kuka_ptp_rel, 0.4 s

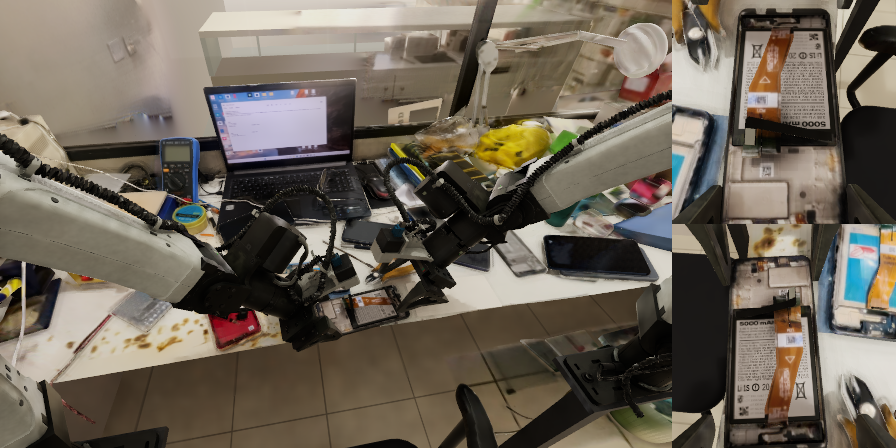R joints 49 96 47 -9 -29 -38, 185 -68 42, -6 66 -74, 100 8 0, 81. L joints -58 97 39 7 17 19, 163 52 17, 8 -66 -75, -99 -12 0, 71. Camera -126 87 488, 74 -12 -67, -16 -99 0

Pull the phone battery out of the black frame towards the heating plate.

R: PTP_REL {A1 -0.03, A2 0.06, A3 0.06, A4 -0.11, A5 0.09, A6 -0.03}
R: GRIP(80.3)
L: PTP_REL {A1 0.03, A2 0.01, A3 -0.06, A4 0.04, A5 0.02, A6 0.02}
L: GRIP(53.5)
